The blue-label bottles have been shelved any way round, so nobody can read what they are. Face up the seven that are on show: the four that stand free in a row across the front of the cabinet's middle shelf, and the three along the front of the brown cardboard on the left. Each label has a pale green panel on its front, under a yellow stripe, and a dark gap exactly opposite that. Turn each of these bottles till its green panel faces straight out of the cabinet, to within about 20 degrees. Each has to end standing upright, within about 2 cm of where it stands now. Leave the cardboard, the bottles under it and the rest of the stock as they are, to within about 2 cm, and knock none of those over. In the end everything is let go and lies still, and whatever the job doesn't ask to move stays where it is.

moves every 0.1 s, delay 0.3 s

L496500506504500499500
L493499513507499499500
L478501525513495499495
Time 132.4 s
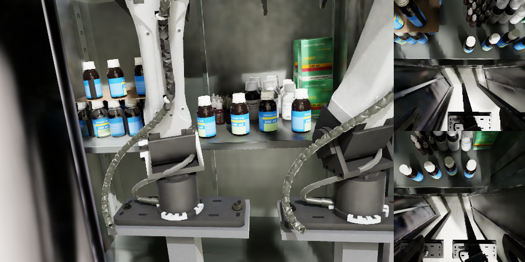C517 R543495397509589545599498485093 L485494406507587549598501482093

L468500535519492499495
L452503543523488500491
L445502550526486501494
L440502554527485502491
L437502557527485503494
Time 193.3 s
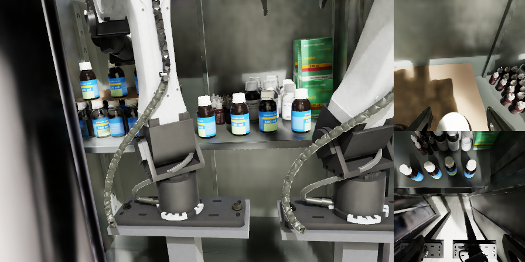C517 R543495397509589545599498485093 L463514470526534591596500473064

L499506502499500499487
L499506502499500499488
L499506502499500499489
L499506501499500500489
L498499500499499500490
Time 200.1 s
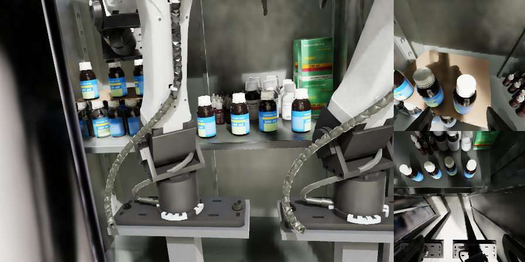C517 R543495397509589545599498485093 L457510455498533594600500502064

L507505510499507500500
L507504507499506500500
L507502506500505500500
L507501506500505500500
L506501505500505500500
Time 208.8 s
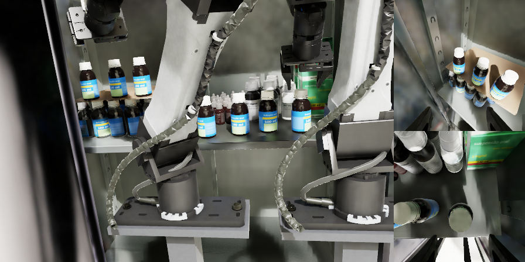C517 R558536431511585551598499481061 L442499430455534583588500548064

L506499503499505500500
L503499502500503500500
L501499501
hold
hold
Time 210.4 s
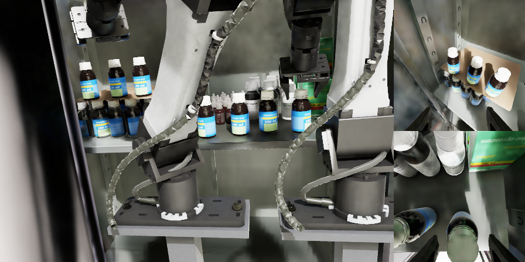C517 R559543436511587549598498481061 L444499431460534585591500542064

R501497504501500500475
R501497504501500500481
R501497504501500500481
R501496504501500500481
R502487504502501500490
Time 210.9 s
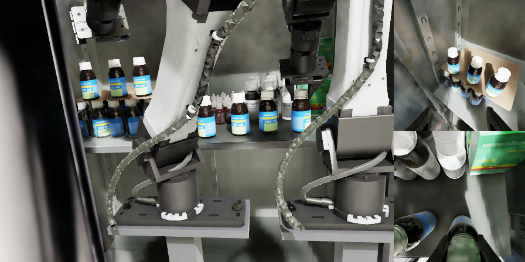C517 R559544438511586550598499481036 L444499431460534585591500542064

R502478503502502500490
R505475502503509499490
R507475501503516498490
R509483496502529498490
R510490492502540499490
R510493489502549499490
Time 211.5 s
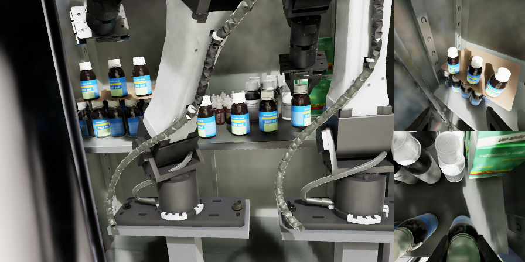C517 R560541439513586550598499478036 L444499431460534585591500542064

R512496486502556499490
R512495486502559498490
R512493484503559497490
R511493486503554497490
R510493485502548496490
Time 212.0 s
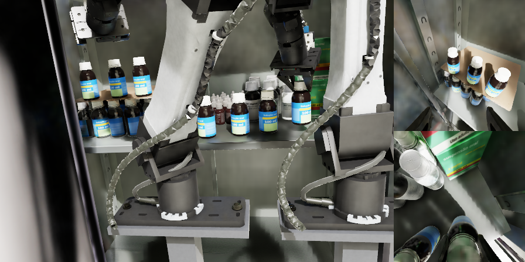C517 R560539439534586538578498437036 L444499431460534585591500542064

R509496487501536496490
R507500487499525496490
R507503486498514496490
R506504486497508496490
R506500489498504496490
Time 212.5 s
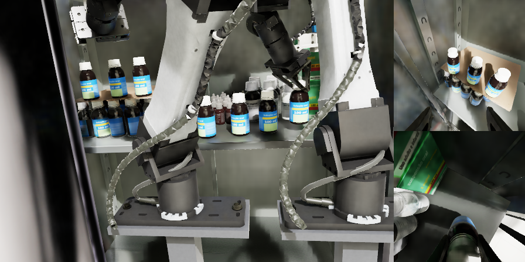C517 R562539440548586517533500405036 L444499431460534585591500542064

R506500489497503495490
R505499489497502495490
R505499489497502495490
R506499489497502495490
R506499489497502495490
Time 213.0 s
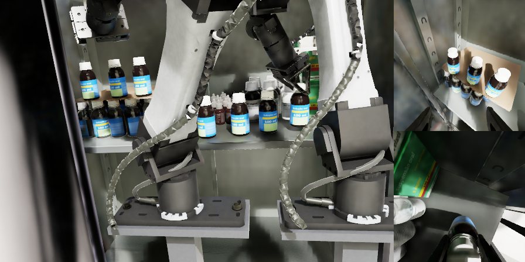C517 R562541439548587513525501403036 L444499431460534585591500542064

R505499490497501496490
R503499492497501497490
R502498496
R501498498
hold
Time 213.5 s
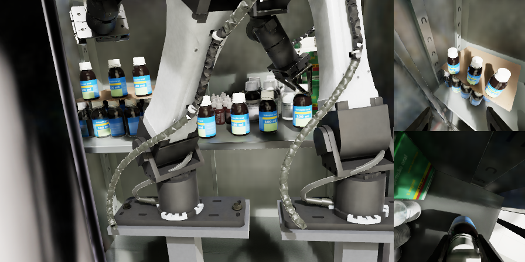C517 R563541437550586511524498403036 L444499431460534585591500542064

hold
hold
R499499501
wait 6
R500503501
R500506501
R500508500
R500510499
R500508498499500500530
R500506499500500500530
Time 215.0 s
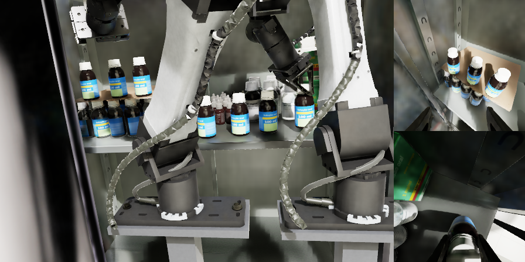C517 R563541436552585510523497403036 L444499431460534585591500542064

R500504500500500500522
R500505500
R500505499
R499505499
R495497498
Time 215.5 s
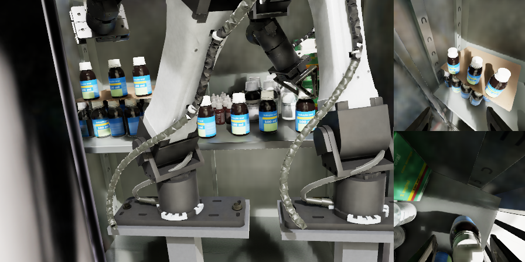C517 R563542436552585510523497403064 L444499431460534585591500542064

R491489497
R484476498501495499500
R481465501504490497500
R481462500504475495500
R484461498504461492500
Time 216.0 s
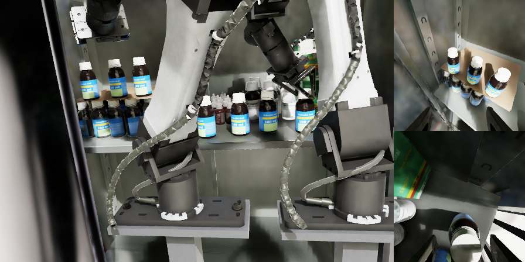C517 R561542435552585510524496403064 L444499431460534585591500542064

R479470497503450495500
R470479500501443498500
R460489507499440502494
R452496510498439504494
R458503512498446504495
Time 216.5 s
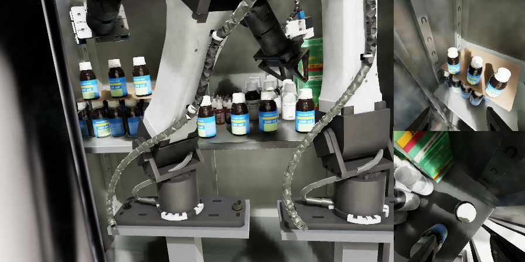C517 R554530432548582532558498418064 L444499431460534585591500542064

R465507514499453504500
R476511517499466503500
R485514519500477503500
R492512519501487502500
R495513516500492501500
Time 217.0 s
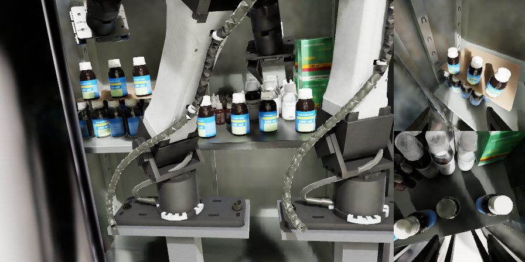C517 R542532432520585548594497466058 L444499431460534585591500542064

R496508512500495502500
R496503509501496502500
R497501508502497503500
R496500508502497503500
R496501507502497503500
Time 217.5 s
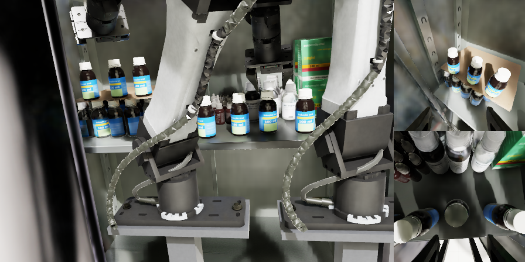C517 R540536435515586549598495478058 L444499431460534585591500542064

R497501506501497503500
R497501505501498502500
R498502503
R498501502
hold
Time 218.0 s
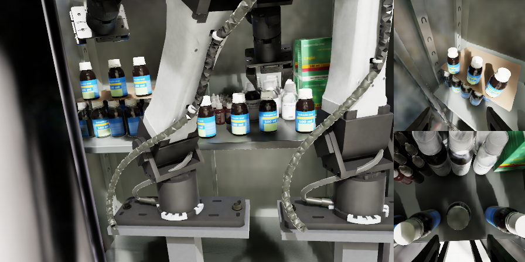C517 R540536437513586550598497480058 L444499431460534585591500542064

hold
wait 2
R500502504
R500503508501500500500
R500507516
R501508523503500501500
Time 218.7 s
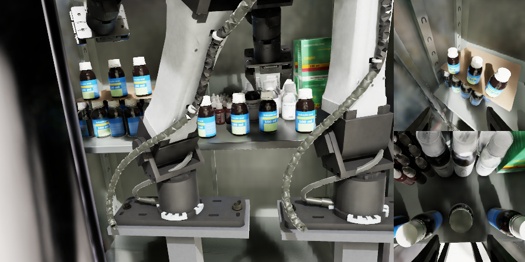C517 R539536437512585551598498481058 L444499431460534585591500542064

R502508524503500501500
R502505523504500501500
R501499519504500501500
R500495515504500501500
R499492512504500501460
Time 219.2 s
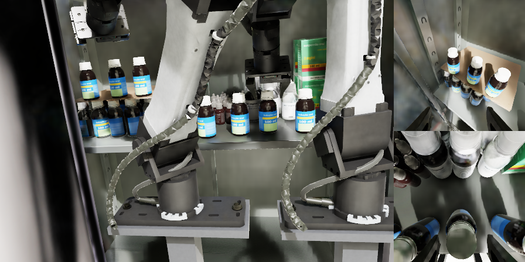C517 R540543442512587548598497481058 L444499431460534585591500542064

R499490510504500500460
R499489509504500500478
R499489508503500500479
R499489508503500500479
R499489508503500500490
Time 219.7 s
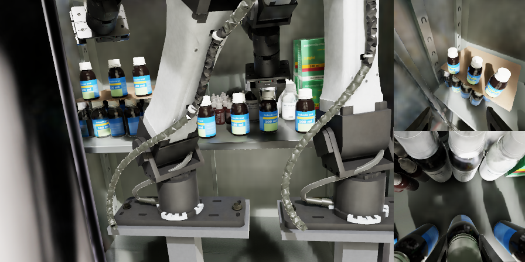C517 R540545444511587549598498481038 L444499431460534585591500542064

R501482506503501500490
R502477502503502500490
R505478499502510499490
R508482495501517498490
R508485494502528499490
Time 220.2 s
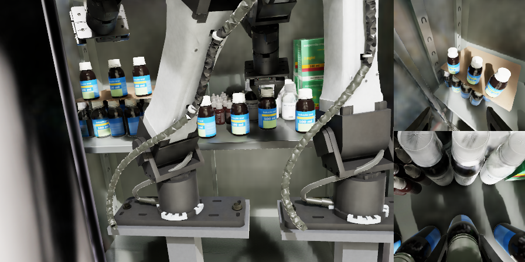C517 R540543446511586550598498481038 L444499431460534585591500542064

R507490493502535499490
R505499494501531500490
R505507493499525500490
R507511492498516499490
R505510492498509499490
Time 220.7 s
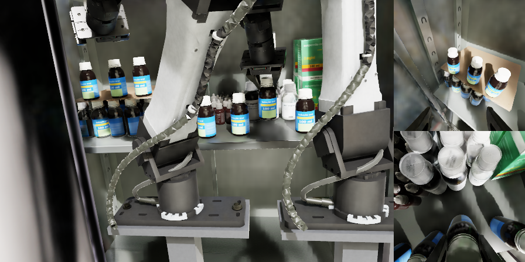C517 R541537446522585548591499460038 L444499431460534585591500542064

R504505495500505499490
R503503495500503498490
R503503495500503498490
R503503495500502498490
R503503495500502498490
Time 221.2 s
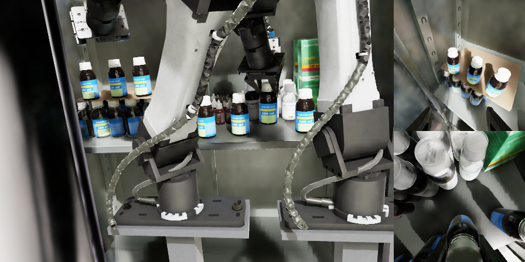C517 R542540445528586543585499447038 L444499431460534585591500542064

R503503495499502498490
R503502496
R502500497
R501500497
R501500497
R500500498
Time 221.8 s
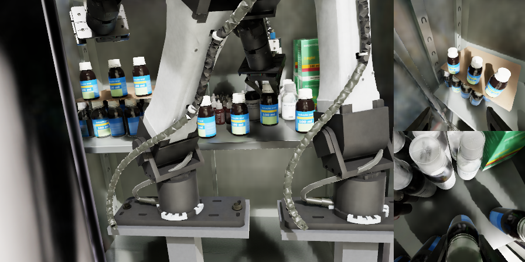C517 R542541445529586542584498446038 L444499431460534585591500542064

hold
hold
hold
hold
hold
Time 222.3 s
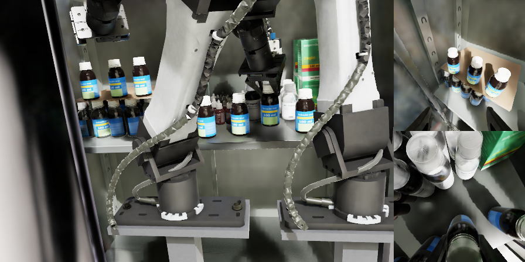C517 R542541444530586542584497445038 L444499431460534585591500542064

hold
R500504501
R500509501
R500511500
R500511500
R499506503501500500516
R499503504502500500516
R499500505502500500513
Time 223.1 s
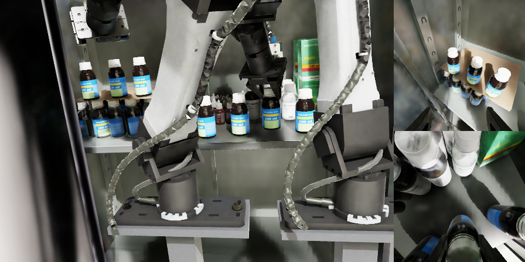C517 R543543443531586540584496445038 L444499431460534585591500542064

R499501504
R499502502
R499502502
R497494495
R496485489500502501500
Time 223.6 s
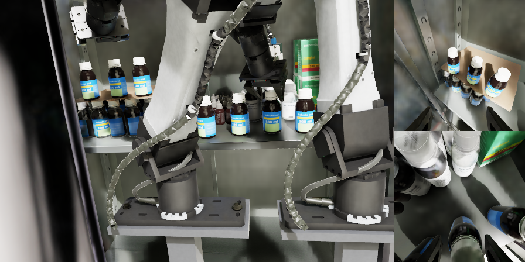C517 R543544443531586541584496445052 L444499431460534585591500542064

R489469477
R484454468
R479450472503501501500
R477457478503501501500
R470479485500500500509
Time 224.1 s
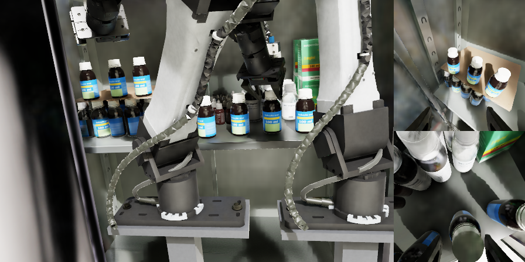C517 R540541440531586541584496445052 L444499431460534585591500542064

R462496492498498499509
R464507498497497499508
R471514504497497499500
R487518506497499499500
R497517509
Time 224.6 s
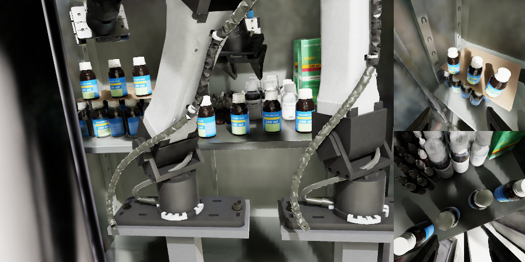C517 R525528435527584547586501450061 L444499431460534585591500542064

R502513509499501499500
R505513507
R506512504497500498500
R506510502497500498500
R505509500497500498500
